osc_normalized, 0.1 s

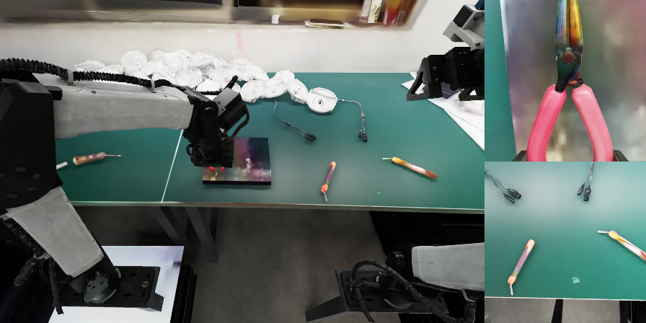R 271 -355 306, 49 -1 -87, -1 -100 0, 94. L 294 85 67, 28 -1 -96, -3 -100 0, 50. Camera -88 3 547, 63 2 -78, 2 -100 -1

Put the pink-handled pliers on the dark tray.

[0.000, 0.000, 0.000, 0.000, 0.000, 0.000, -1.00, 0.007, -0.003, -0.019, 0.000, 0.000, 0.000, 0.81]
